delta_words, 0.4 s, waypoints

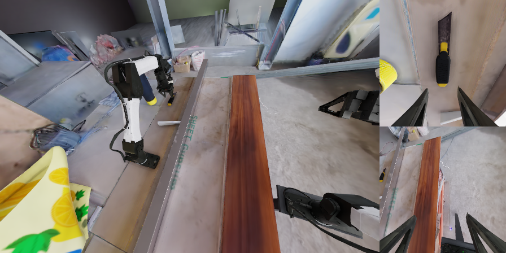R 400 282 207, -2 76 66, 95 22 -22, 91. L -224 491 626, 0 100 1, 97 0 -23, 50. Camera 551, -11 82 57, 99 13 0

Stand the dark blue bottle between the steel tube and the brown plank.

R right 0 open 1 L right 2 up 18 away 4 tipaway 2 tipright 1 open 1
